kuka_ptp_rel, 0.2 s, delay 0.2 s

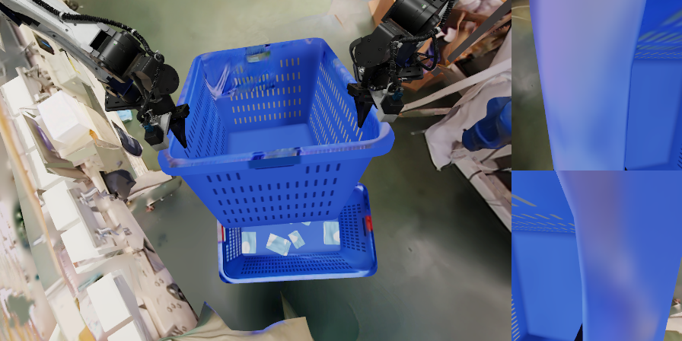R joints 56 72 51 -32 28 43, 244 -207 1030, 69 18 -71, 12 -98 -13, 9. L joints -52 60 44 -35 -29 -41, 233 259 1030, 71 -14 -69, -7 -99 12, 9. Camera 460 15 1632, -21 -6 -98, 7 99 -7

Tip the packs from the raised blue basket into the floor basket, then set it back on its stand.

R: PTP_REL {A1 -0.23, A2 0.22, A3 -0.28, A4 0.69, A5 -1.01, A6 -0.02}
R: GRIP(0.0)
L: PTP_REL {A1 0.13, A2 0.30, A3 -0.14, A4 0.52, A5 0.73, A6 0.08}
L: GRIP(0.0)
